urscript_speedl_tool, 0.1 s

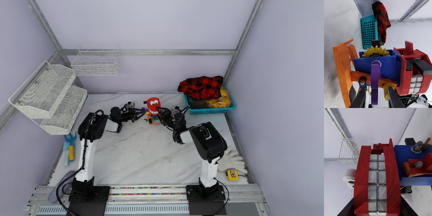R -23 713 536, -70 4 71, 2 100 -3, 53. L -131 791 583, 95 -2 31, -1 -100 -4, 31. Camera 883, 0 79 62, 100 -1 0

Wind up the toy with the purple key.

speedl(in_tool([0.003, 0.000, 0.004, 0.00, 0.00, 0.00]), a=5) # right
rq_move(222) # right
speedl(in_tool([0.017, -0.006, 0.013, -0.01, -0.08, 0.03]), a=5) # left
rq_move(171) # left
